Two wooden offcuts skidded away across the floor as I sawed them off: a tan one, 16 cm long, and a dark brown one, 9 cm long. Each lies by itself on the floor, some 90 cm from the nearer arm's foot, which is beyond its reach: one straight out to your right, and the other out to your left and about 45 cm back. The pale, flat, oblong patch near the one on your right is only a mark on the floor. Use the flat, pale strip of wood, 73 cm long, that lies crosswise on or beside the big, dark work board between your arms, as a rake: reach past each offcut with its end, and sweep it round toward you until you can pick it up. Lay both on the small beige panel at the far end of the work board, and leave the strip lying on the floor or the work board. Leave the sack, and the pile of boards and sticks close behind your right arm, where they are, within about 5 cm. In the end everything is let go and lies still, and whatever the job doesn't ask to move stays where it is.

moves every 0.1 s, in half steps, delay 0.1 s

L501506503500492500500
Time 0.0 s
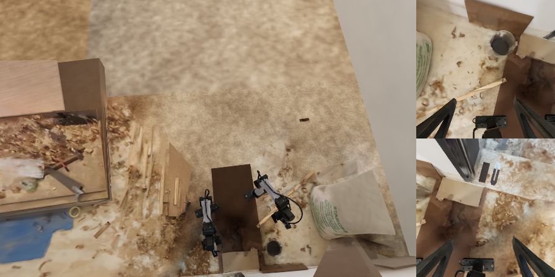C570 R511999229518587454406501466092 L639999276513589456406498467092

L504512506502484501500
L507518513501470503500
L511518514499460502500
L510522521498448499500
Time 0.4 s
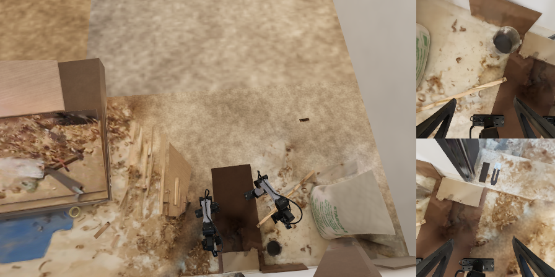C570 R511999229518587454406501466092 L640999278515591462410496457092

L512522524498442499500
L513526527498436499492
L517528529496434498492
L517530529496434498491
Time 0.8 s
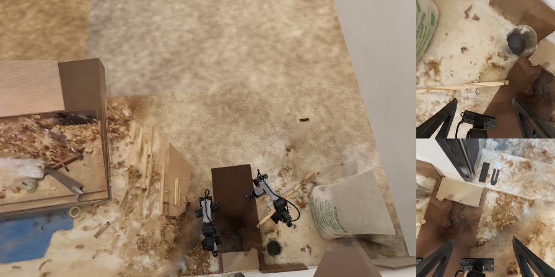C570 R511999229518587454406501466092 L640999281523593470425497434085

L517528529496432498494
L517528529496432495491
L515532528496432495494
L515532528494432495492
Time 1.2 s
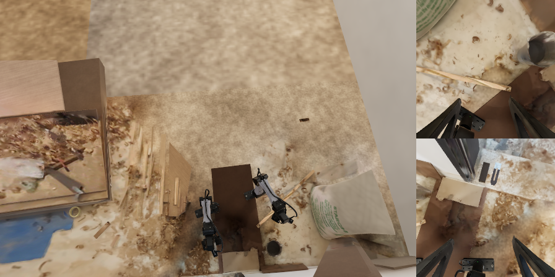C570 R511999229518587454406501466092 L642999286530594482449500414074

L515532528495432493494
L515532528495432493492
L515532528495432493494
L516536526496432491500
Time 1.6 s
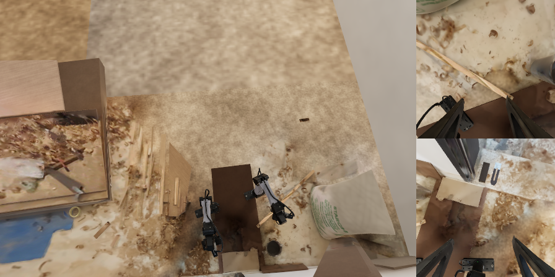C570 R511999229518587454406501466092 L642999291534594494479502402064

L514540525496434491500
L512544524496434491500
L510544525497434492500
L510544525498434490500
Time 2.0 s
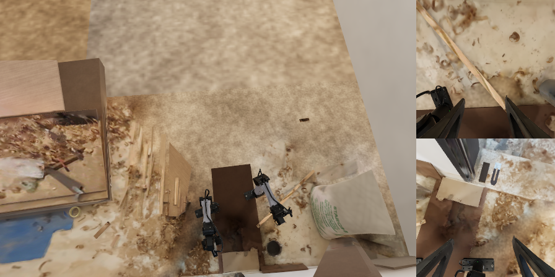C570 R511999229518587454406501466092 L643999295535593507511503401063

L508544524498434490500
L508544524498434490500
L508546524497434487500
L506542523497438487500
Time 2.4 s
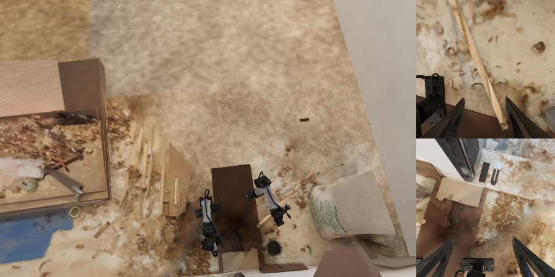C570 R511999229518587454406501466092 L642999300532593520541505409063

L506538523499442488500
L509528518496452489500
L508522515498460490500
L509512509497474492500
